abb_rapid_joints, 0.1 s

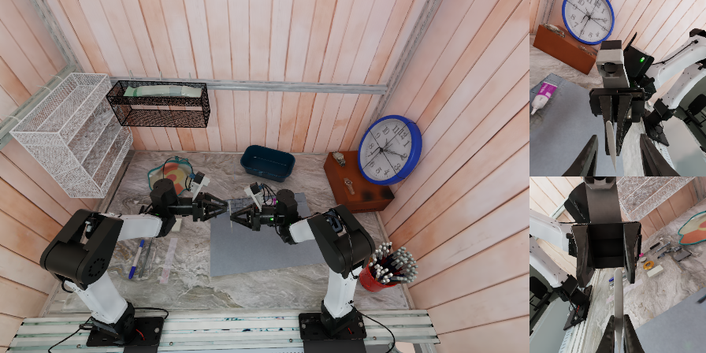R joints 25 108 42 57 -64 30, 300 2 157, 1 100 -6, 79 -5 -61, 8. L joints -18 102 44 53 72 -30, 315 35 195, 0 -100 -3, -82 -2 57, 40. Camera -105 -59 853, 64 -5 -77, -3 -100 4
T_ROB_R: MoveAbsJ [25.0,107.5,41.8,57.4,-64.2,29.7], vmax, fine, tool0;
T_ROB_R: g_MoveTo 7.9;
T_ROB_L: MoveAbsJ [-17.6,101.8,44.2,52.7,72.0,-29.9], vmax, fine, tool0;
T_ROB_L: g_MoveTo 39.8;

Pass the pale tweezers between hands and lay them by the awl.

T_ROB_R: MoveAbsJ [25.0,106.1,43.2,61.1,-64.2,29.6], vmax, fine, tool0;
T_ROB_R: g_MoveTo 0.0;
T_ROB_L: MoveAbsJ [-19.7,102.3,45.6,56.0,69.9,-30.6], vmax, fine, tool0;
T_ROB_L: g_MoveTo 39.2;
